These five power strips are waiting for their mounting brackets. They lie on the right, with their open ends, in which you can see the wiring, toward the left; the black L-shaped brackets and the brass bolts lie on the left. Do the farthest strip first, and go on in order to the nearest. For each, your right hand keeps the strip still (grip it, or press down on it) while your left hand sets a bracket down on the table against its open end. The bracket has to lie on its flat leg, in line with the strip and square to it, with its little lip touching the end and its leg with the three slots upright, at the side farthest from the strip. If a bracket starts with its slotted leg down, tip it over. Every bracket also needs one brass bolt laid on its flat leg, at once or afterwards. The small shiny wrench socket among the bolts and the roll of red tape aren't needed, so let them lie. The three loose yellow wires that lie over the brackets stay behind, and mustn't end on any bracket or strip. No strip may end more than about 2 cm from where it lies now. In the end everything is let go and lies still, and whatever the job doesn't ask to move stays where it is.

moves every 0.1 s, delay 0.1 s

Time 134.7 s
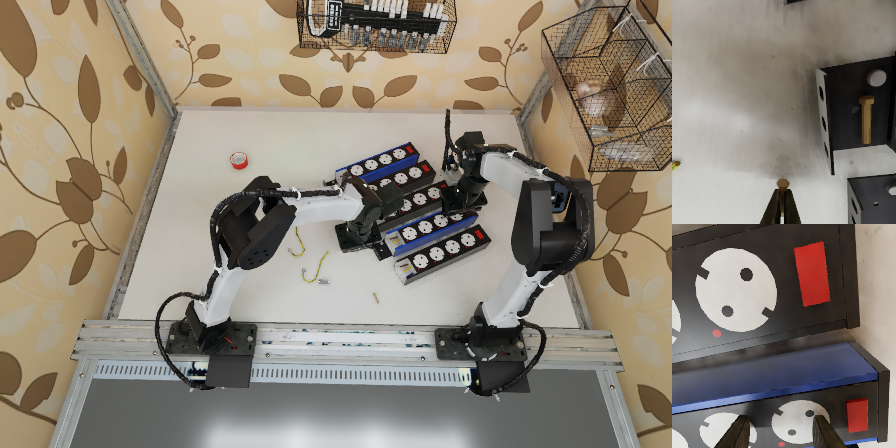C561 R576712378498600509598500520040 L514718358500600509597498525003

R500506497 L540481494504489490497
R500506497 L537494492503489491497
R500506497 L526501494501491494497
R500506497 L518508498501492495497
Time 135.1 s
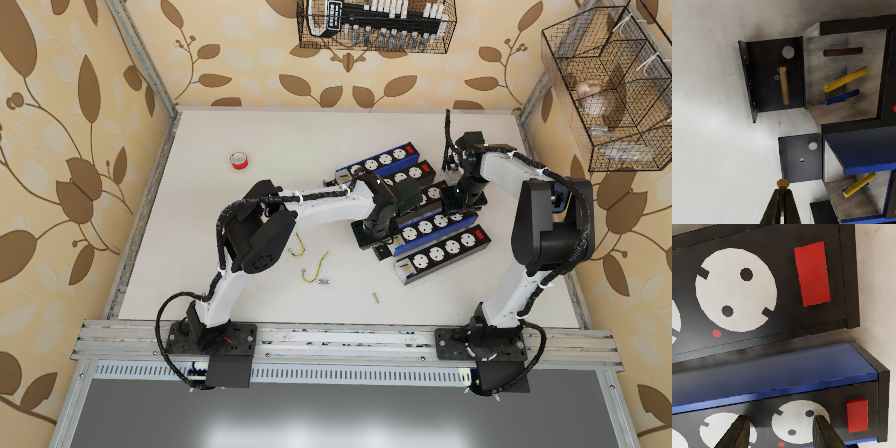C561 R576712378498600509598500520040 L525713356507599513594489532003

R500506497 L515508501502494495497
R500506497 L515509502503495495497
R501506497 L513511500502496496497
R500506497 L510510498502497497497
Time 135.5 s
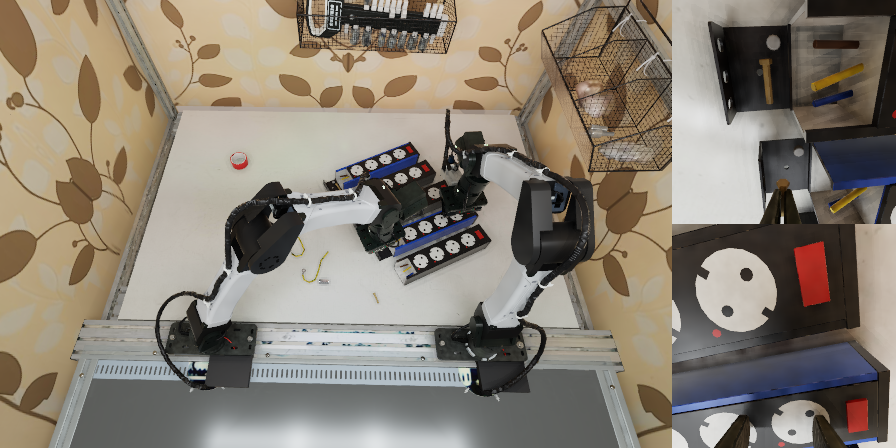C561 R576712378498600509598500520040 L528716357510598515592486536003

R500506497 L507509497501498498497
R500506497 L505508498
R500506497 L504508498
R500506497 L503510497
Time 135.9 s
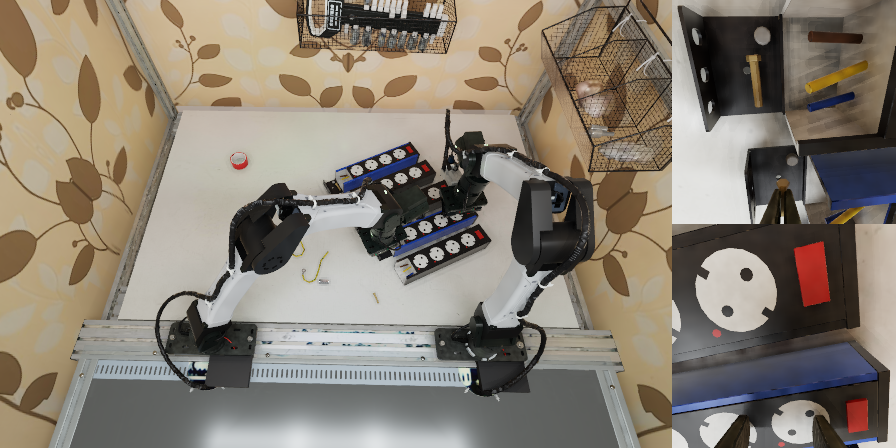C561 R576712378498600509598500520040 L530719357511598516591484537003

R500506497 L503509497
R500506497 L503506497
R501506497 L503502498
R501506497 L503500497
